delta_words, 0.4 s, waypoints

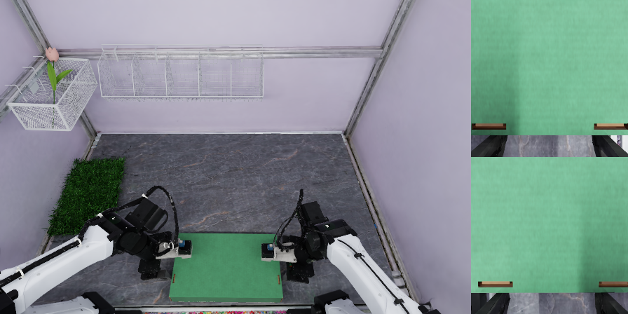R 142 797 266, -42 91 0, 1 0 100, 77. L -188 794 271, 41 91 -3, -1 -3 -100, 78. Camera 864, 0 76 65, 100 0 0

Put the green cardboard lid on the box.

R left 5 down 12 away 3 tipleft 2 open 1 L right 10 down 7 away 10 tipaway 2 cw 1 tipright 4 open 1
